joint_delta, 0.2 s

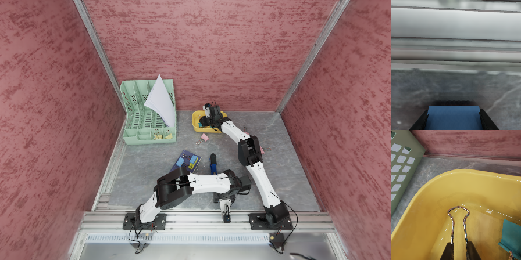R joints 23 158 139 -21 -16 15, 618 19 41, 57 54 -62, 41 -84 -36, 15. L joints -75 120 89 -60 0 103, 98 -70 24, -1 2 -100, -3 100 2, 49. Camera -118 71 886, 61 -1 -79, 0 -100 1

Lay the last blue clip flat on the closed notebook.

R497506488527519505513 L500468544440496500487
